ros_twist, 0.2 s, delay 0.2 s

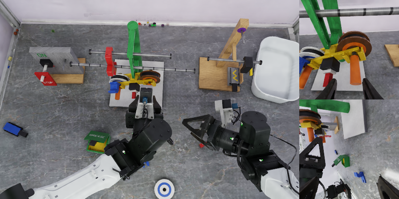R 301 -118 123, 40 81 -43, -13 -42 -90, 85. L 376 22 153, 92 -1 -38, -2 -100 -3, 42. Camera 142 2 817, 33 1 -94, 3 -100 0

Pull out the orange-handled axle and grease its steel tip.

right_twist: {linear: {x: 0.049, y: 0.040, z: 0.011}, angular: {x: 0.44, y: -0.13, z: -0.24}}
right_gripper: {position: 0.085}
left_twist: {linear: {x: -0.022, y: -0.015, z: 0.047}, angular: {x: -0.10, y: -0.05, z: -0.05}}
left_gripper: {position: 0.042}
